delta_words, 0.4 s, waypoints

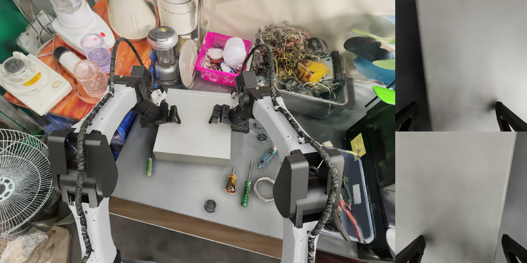R 95 620 391, -37 90 21, 92 39 -8, 93. L -109 621 398, 42 90 11, 91 -41 -8, 93. Camera 699, 0 86 51, 100 -1 0

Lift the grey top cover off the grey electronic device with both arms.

R left 19 down 8 near 17 tipnear 4 ccw 2 tipleft 1 L right 16 down 6 near 8 tipnear 2 cw 1 tipleft 1
